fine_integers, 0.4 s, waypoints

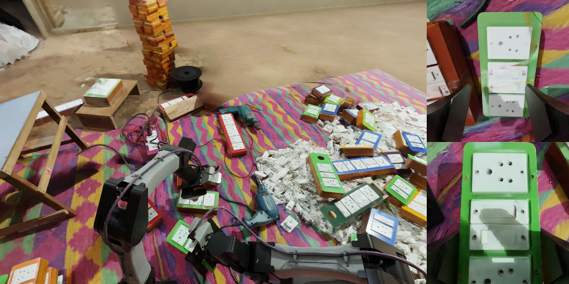R 112 58 90, 44 74 -50, 86 -51 1, 81. L 325 69 87, -1 -48 -88, -99 12 -5, 69. Camera -112 1 816, 70 0 -72, -2 -100 -2
11157,5786,9039,-20497,-11744,-11908,8116,32453,6932,8686,18180,-20773,5170,6932

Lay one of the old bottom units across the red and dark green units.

11183,5800,9061,-20494,-11737,-11916,6537,31640,7130,5612,18307,-20402,4022,7041
